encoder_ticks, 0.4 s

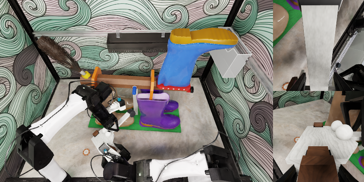R joints 89 83 51 -8 43 17, 117 73 174, 69 55 -47, 69 -70 19, 67. L joints -34 96 92 -80 29 14, 223 61 200, -20 -45 -87, -69 -56 45, 49. Camera -127 -56 888, 64 1 -77, 0 -100 -1
3060,2996,2624,1961,2533,2246,67,1661,3143,3089,1133,2380,2205,49

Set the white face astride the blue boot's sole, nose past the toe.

3060,2996,2624,1961,2533,2246,26,1696,3153,3185,1033,2384,2240,50
